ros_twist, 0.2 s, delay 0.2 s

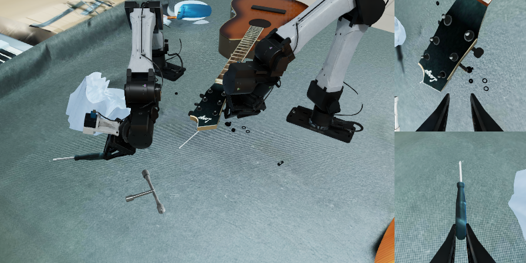R 451 -151 19, 40 -53 -75, -79 -61 1, 19. L 180 95 77, -10 -46 -88, -75 62 -24, 39. Camera 927 421 716, -65 -39 -66, -52 85 1

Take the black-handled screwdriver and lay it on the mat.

right_twist: {linear: {x: 0.001, y: 0.002, z: 0.002}, angular: {x: 0.00, y: -0.01, z: 0.00}}
right_gripper: {position: 0.006}
left_twist: {linear: {x: 0.000, y: 0.000, z: 0.000}, angular: {x: 0.00, y: 0.00, z: 0.00}}
left_gripper: {position: 0.040}
